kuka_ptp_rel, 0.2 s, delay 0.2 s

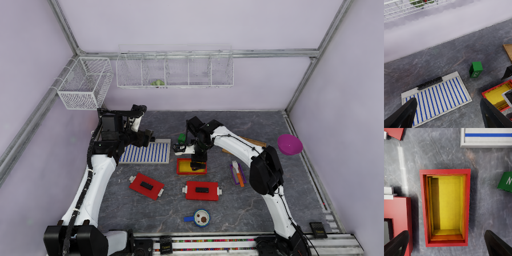R joints 40 130 117 -67 -11 -48, 350 35 93, 2 27 -96, 100 -2 1, 94. L joints 0 74 68 -30 17 16, 386 250 278, 78 -30 -55, -40 -91 -7, 82. Camera -118 63 894, 64 -2 -77, -2 -100 1

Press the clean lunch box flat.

R: PTP_REL {A1 0.04, A2 -0.01, A3 -0.21, A4 0.58, A5 0.02, A6 -0.04}
R: GRIP(94.8)
L: PTP_REL {A1 1.27, A2 -1.99, A3 -2.88, A4 -5.04, A5 0.05, A6 4.69}
L: GRIP(82.4)
